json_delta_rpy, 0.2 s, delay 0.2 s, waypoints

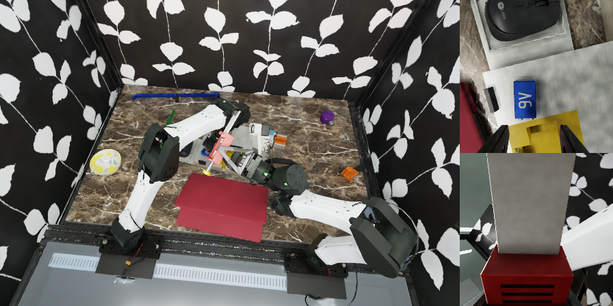R 176 19 375, 17 86 49, 58 31 -75, 50. L 372 76 92, 16 29 -94, 92 -39 4, 45. Camera -175 -28 909, 54 4 -84, 9 -100 2

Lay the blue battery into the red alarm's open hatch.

{"right": {"position": {"x": -0.5, "y": 0.1, "z": 0.4}, "rotation": {"roll": 0.2, "pitch": 0.0, "yaw": 0.1}, "grip": 0.09}, "left": {"position": {"x": -7.3, "y": 5.0, "z": 1.7}, "rotation": {"roll": 0.8, "pitch": 1.7, "yaw": 0.2}}}
